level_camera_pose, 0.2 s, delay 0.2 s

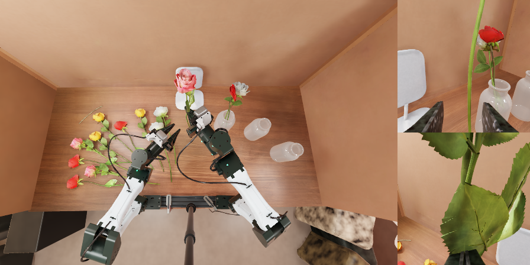R -17 571 229, -61 0 80, 79 4 61, 3. L -69 690 188, 68 -4 73, 73 -6 -68, 34. Camera 998, 4 97 24, 100 -4 0
R496643307439500580579504561003 L483673297568496573573494432034

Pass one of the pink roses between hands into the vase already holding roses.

R524638321453503588589501546000 L476694301557533575581465453034
